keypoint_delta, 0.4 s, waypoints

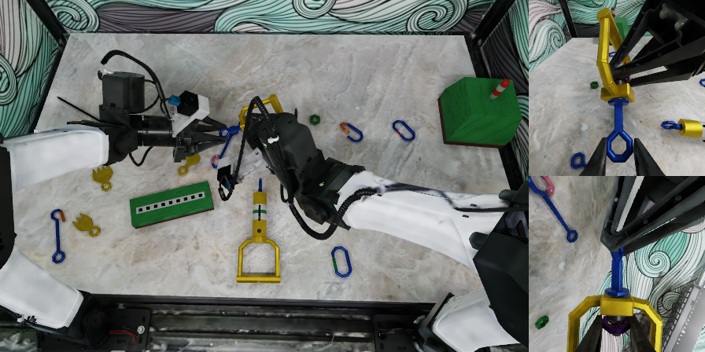R -24 543 362, -38 43 82, -45 -86 24, 23. L -98 571 361, 93 33 16, 14 8 -99, 24. Camera 698, -2 91 42, 100 2 0

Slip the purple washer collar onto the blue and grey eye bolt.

R491503501488483503509523493 L500500501495500528502503480
